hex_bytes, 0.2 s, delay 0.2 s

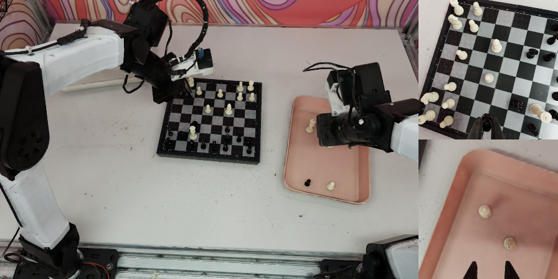R 257 618 409, -3 86 52, 100 -2 9, 24. L -61 599 503, 51 84 18, 16 11 -98, 7. Camera 708, -1 85 53, 100 1 0

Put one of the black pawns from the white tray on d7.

7808428BE7E67AF822BBB8698D68D474B7FC8E9FFF
